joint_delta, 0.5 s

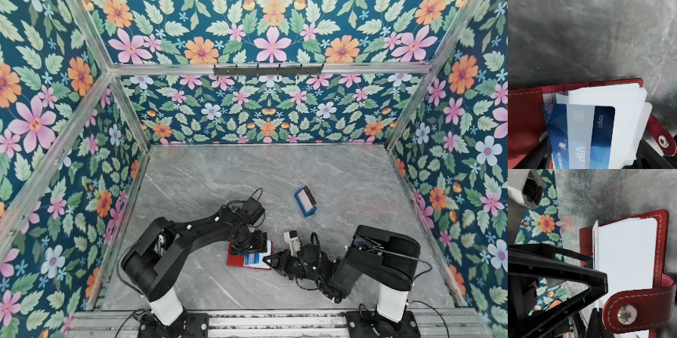R joints 56 108 17 68 -11 80, 184 26 42, 34 86 -39, -7 -39 -92, 2. L joints -40 98 55 -35 13 -40, 220 66 34, -1 -30 -96, -4 -95 30, 77. Camera -114 65 907, 62 0 -78, -1 -100 -1

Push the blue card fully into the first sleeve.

R498504498508494499498 L487504517490496488484
